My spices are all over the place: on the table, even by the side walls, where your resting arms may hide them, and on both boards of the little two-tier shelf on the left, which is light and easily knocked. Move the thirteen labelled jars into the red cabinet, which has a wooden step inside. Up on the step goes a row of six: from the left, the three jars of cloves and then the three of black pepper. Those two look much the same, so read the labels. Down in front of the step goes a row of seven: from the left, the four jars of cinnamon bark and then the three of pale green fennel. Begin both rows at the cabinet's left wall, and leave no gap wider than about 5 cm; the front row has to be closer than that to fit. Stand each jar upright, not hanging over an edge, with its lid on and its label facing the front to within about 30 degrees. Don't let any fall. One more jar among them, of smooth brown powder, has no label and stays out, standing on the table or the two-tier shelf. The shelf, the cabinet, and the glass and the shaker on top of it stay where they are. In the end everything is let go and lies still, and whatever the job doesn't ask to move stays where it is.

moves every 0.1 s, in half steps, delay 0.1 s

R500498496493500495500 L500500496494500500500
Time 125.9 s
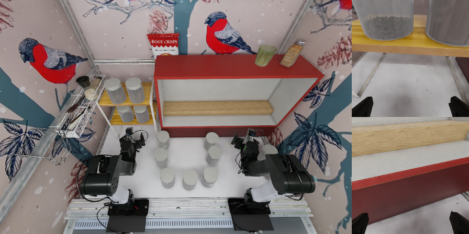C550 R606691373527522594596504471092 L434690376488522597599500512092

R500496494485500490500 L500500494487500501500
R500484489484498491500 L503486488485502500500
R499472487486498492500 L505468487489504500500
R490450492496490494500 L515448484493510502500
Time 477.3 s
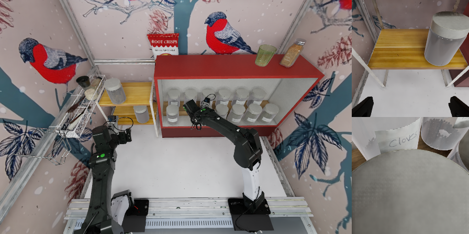C550 R546673400540561569587498451091 L427657362498544590600500502091

hold
R492474488503500508500 L495486502492486499500
R483446478508500512500 L489472506486472499500
R481438471508500512500 L490444513486466499500
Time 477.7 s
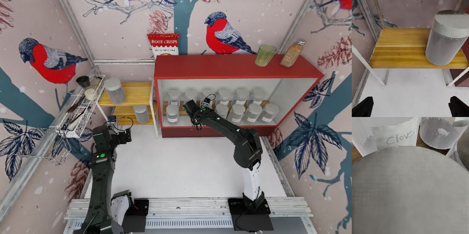C550 R546674399541561567587496451091 L427657362494547588600500506091

R477430467510500513500 L492426520489464500500
R481432462509500510500 L489426517491464501500
R487436463509502510500 L490432515489462500500
R494440461508504507500 L491436512487462499500
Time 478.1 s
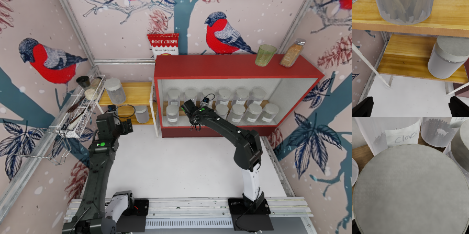C550 R543669395539562568588498452091 L428643367483549585598501519091

R495444457507504505500 L491436512487462499500
R488436454507502505500 L493436512489464500500
R479428449508500507500 L495436513491464501500
R464418456511490511500 L499434514491466501500
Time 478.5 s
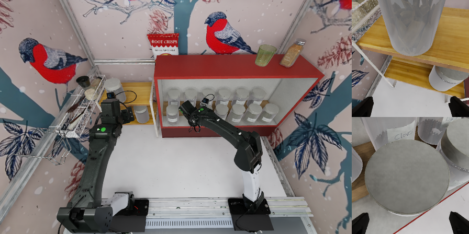C550 R540665390539562568588497452091 L429631371471551581594502533091

R455414463512480513500 L500434515493466502500
R477428471511468511500 L502436518493466502500
R499442480507456509500 L501440520493464502500
R523456481505446509500 L494442526496464500500
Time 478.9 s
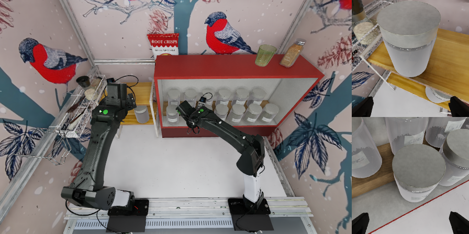C550 R537659384530561573593499463091 L432617377461550577589501545091

R527456485507440509500 L488446530496464499500
R530456490511436511500 L485470516496472500500
R523456492513432510500 L488494502491482501500
R519460490515430510500 L491516486487488501500
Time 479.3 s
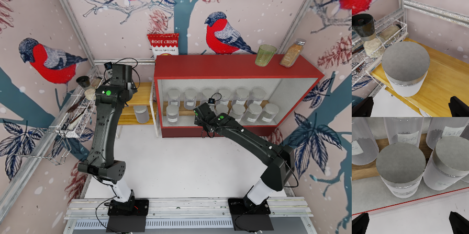C550 R548657380512563577599498486091 L431608383452549573583498556091

R515460489518428509500 L494512489490492503500
R515462484520426510500 L497510492493494502500
R513462479522424509500 L499512497495496502500
R512464475524422510500 L500510500
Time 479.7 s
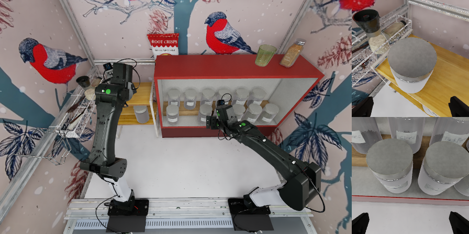C550 R557657378493562578600500509091 L430608382451551570582500558091

R514464471527422508500 L499508502
R517468468530422510500 L501508503
R520472465533420509500 L501508503
R523478459532424511500 L501506503
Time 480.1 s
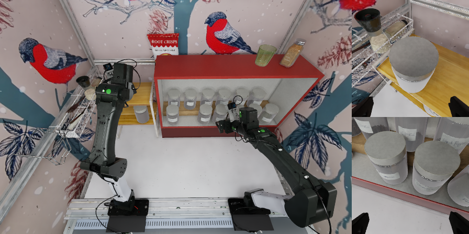C550 R568657374471558576594501534091 L430609382449551569581501559091

R522482455530426512500
R516488455526432515500
R507492455525436519500
R497500458519444518500
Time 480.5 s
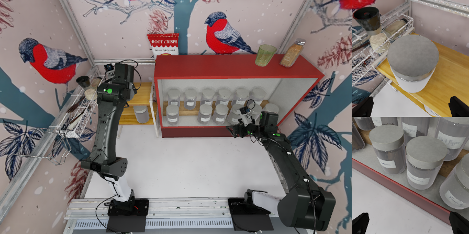C550 R581658371450549572583501556091 L430610382449552569581501559091

R495506464513452516500
R493502469512462513500
R493494474513470511500
R494488478513474510500
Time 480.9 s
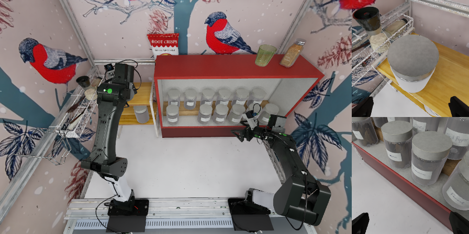C550 R584662368440546566575503566091 L430610382449552569581501559091

R494488483512478509500
R495488485511480511500
R496482488512482509500
R494478489512484509500
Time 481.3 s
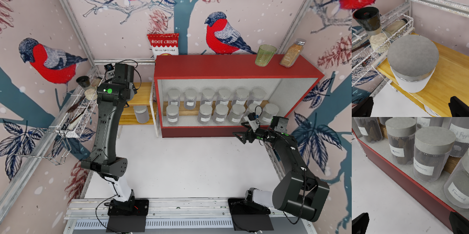C550 R586664367436545563571503570091 L430610382449552569581501559091

R493474491512486509500
R491474490512486509500
R490474492510488508500
R488474493509488510500
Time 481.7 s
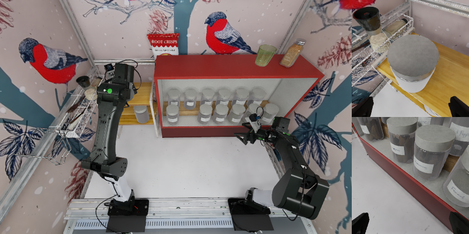C550 R588665366435544562570502572091 L430610382449552569581501559091

R485472494509490510500
R485472494509490510500
R485472494509490510500
R485472494509490510500
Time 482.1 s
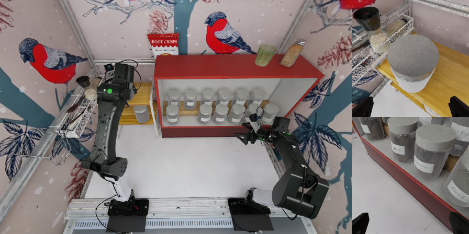C550 R587664366434544561569502572091 L430610382449552569581501559091

R487474495507492509500
R491480496506494507500
R495488496505496504500
R497494497
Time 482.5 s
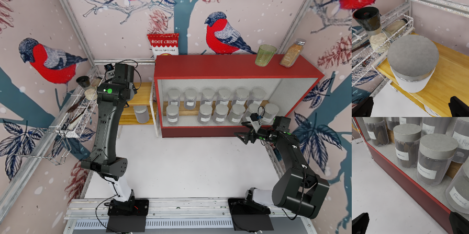C550 R586662366431540560567503574091 L430610382449552569581502559091

R499496497
hold
hold
hold
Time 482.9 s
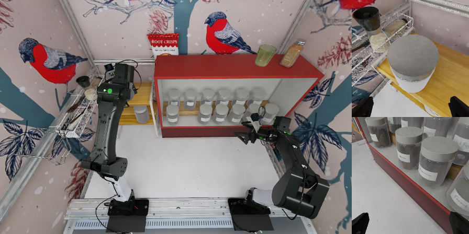C550 R586661366430539560566503575091 L430610382449552569581501559091

L491500522504504500500
L482504545509506499500
L477514553507506498500
L473518552504504500500
L481514542
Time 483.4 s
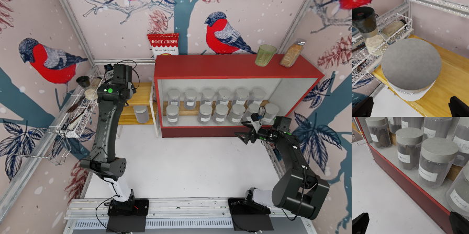C550 R586661366430539560566502575091 L427612387450551570581500559091

L484514539
L486518535
L486518535
L486522535
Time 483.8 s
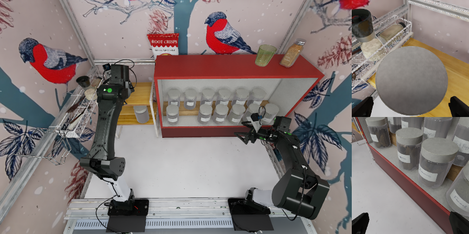C550 R586661366430539560566502575091 L425614391450550571581499558091

L485522537
L483526538
L484530541
L482538540493502502500
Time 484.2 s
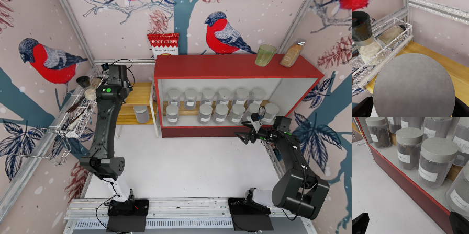C550 R586661366430539560566502575091 L422614393450548572581498558091

L482542540491502501500
L487538533491502501500
L493530523494502500500
L500522515494502500500
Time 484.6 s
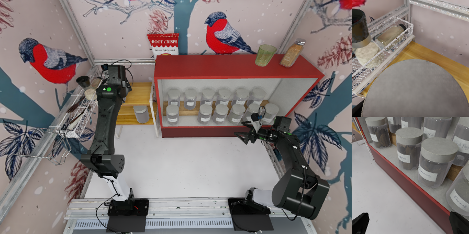C550 R586661366430539560566502575091 L420617396450549571581499558091

L501518513
L500514511
L500514511496502500494
L500514511496502500494
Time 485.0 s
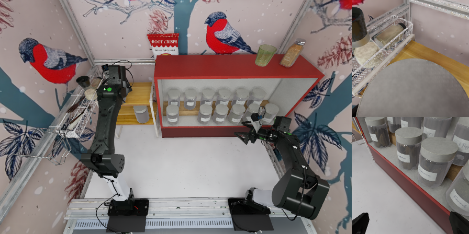C550 R586661366431539561566502575091 L420618397450550571581499558089

L500514511496502500488
L500514511496502500488
L500514511496502500488
L500514511496502500488
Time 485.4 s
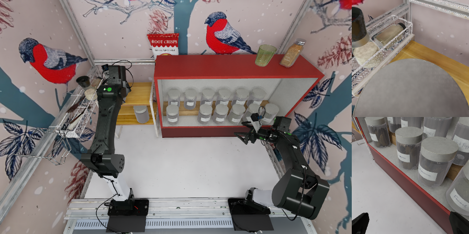C550 R586661366431539560566502575091 L420618397450550571581499558080

L500514511496502500494
L499514508496500500494
L497498501496500500494
L495484496496500499504
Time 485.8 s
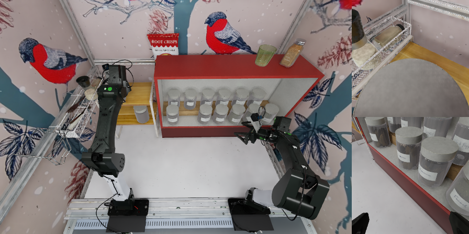C550 R586661366431539560566502575091 L420618398450549571582499558080

L499486491494500500500
L502490484494498500500
L501490481
L501490481
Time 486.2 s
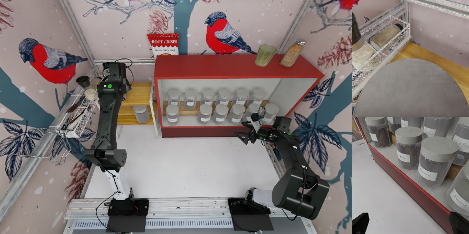C550 R586661366431539560566502575091 L420617400450552570582501557080

L500490483
L501490486
L500490485
L499490487
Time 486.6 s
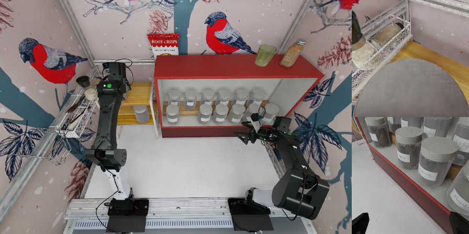C550 R586661366431539560566502575091 L420617399450553569582502557080

L497490490
L497490490
L498490493
L500492496
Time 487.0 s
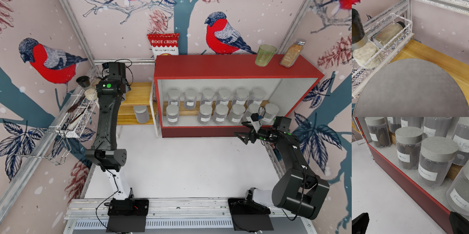C550 R586661366431539560566502575091 L420617398450553568581502558080

L500492496
L499492497
L499492497
L501492498
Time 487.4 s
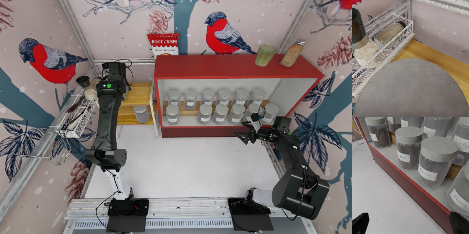C550 R586661366431539560566502575091 L419617397449553568581502559080

L501492498
L501492498
L501492498
L501492498
L500492500
L500492500
L500492500
L500494500
L500494500
L501496503
L500498504
L500498504
L500500504
L504492484502498501500
L507488466503494503500
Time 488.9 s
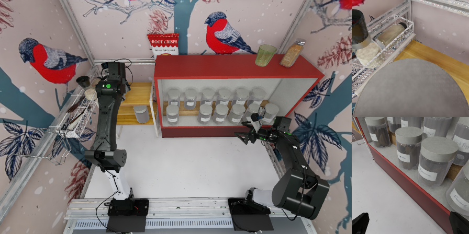C550 R586661366431539560566502575091 L419616397449552568581502559080

L515486457501496503500
L520482456504498501500
L526484463502508501500
L533496466496514500500
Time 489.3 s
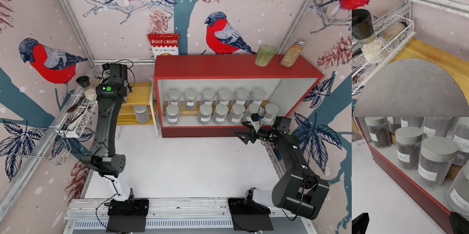C550 R586661366431539560566502575091 L423614390449551570582502558080

L540490471497526501500
L547484474500536500500
L547480469500544500500
L546474466503550499500
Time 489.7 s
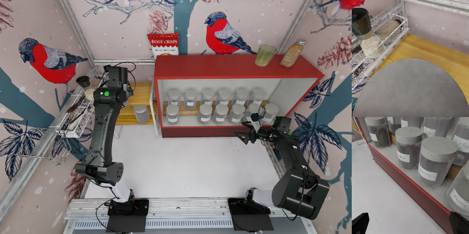C550 R586661366431539561566502575091 L428612385457551574587502550080

L549478468504554500500
L553488469504558501500
L555504475504560501500
L560512479504562501500
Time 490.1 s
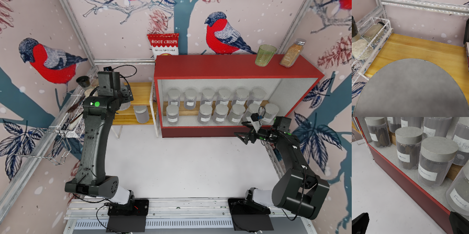C550 R586661366431539561566502575091 L435609376478549584597500525080

L562524484503564503500
L565528487506566502500
L565536489506566502500
L565538487507566503500
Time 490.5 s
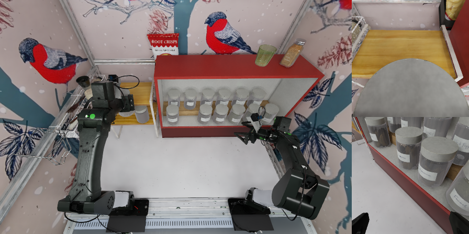C550 R586661366431539561566502575091 L441615371500550586600501499080

L565538487508568501500
L566540485510568502500
L564542485510568502500
L565544483508568501500
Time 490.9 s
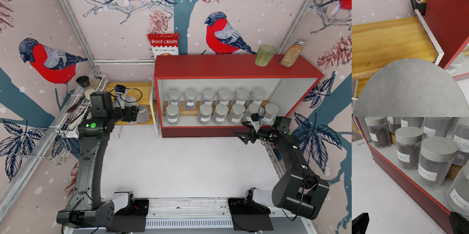C550 R586661366431539561566502575091 L447624367520551584597501476080

L564544480509568499500
L563546476510568497500
L563552471508568497500
L562554469508568497500
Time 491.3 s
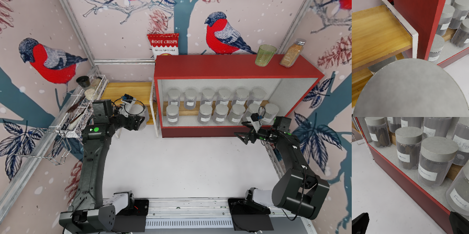C550 R586661366431539561566502575091 L455635363544552573585502447080

L561556466505568493500
L558562463501566492500
L560566462499566491500
L563574456496566490500
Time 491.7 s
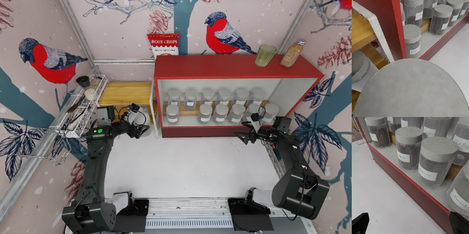C550 R586661366431539561566502575091 L460643360560551562570504429080

L565578450494566487500
L564576446495564485500
L565570444494564483500
L563566445494562483500
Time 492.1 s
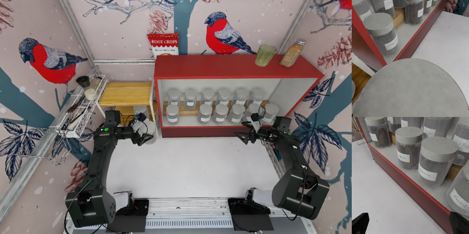C550 R586661366431539561566502575091 L468657354575553540546503411080

L558562446492558482500
L557560443490556481500
L554558440488554480500
L555556438488554480500
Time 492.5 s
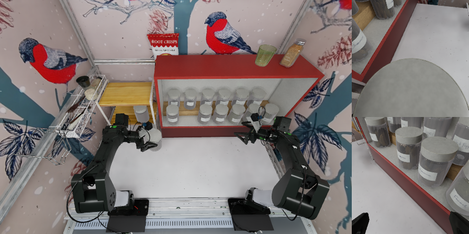C550 R586661366431539561566502575091 L475669350582554520521503402080

L551556436487552480500
L551556436485550479500
L548552439482546480500
L544550442482544480500
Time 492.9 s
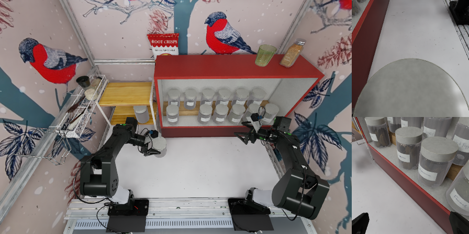C550 R586661366431539561566502575091 L480679345584554501499504400080

L541548450481542482500
L540546453479538483500
L533542459480530486500
L526534467482522486500
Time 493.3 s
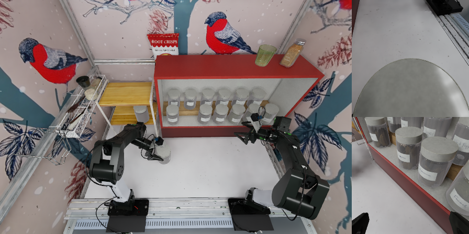C550 R586661366431539561566502575091 L485690340582554481476502403080

L517526472482516486500
L513518477481510488500
L509514482482506491500
L508510486484502491500
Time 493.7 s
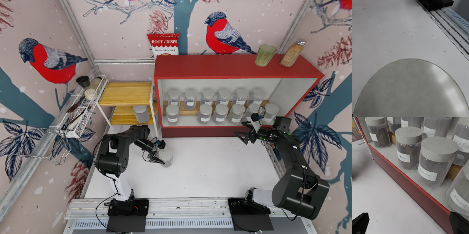C550 R586661366431539561566502575091 L487697339581553473467503406080

L507508488485500494500
L505510487483500495500
L504512484481500494500
L505514483478500496500
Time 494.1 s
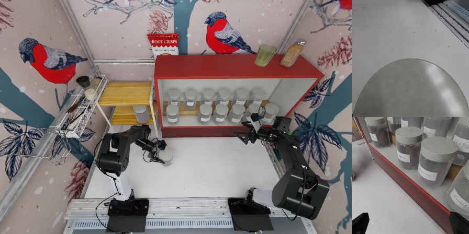C550 R586661366431539561566502575091 L487699340580555475466507406080

L505514483478500496500
L504508480479498494500
L505502476477498493500
L506500474477498493500
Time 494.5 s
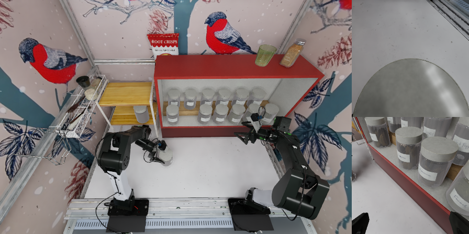C550 R586661366431539561566502575091 L487701341579556475465508407080

L506500474477498493500
L506500474477498493500
L506500474477498493500
L505500476477498493500
L503500475479498494500
L500498478484500498500
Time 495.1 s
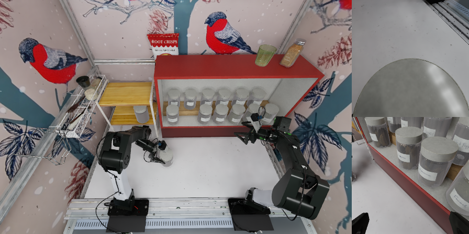C550 R586661366431539561566502575091 L488701341581553474466505406080

L500498485489500500500
L498496493
L499496497
L500496500
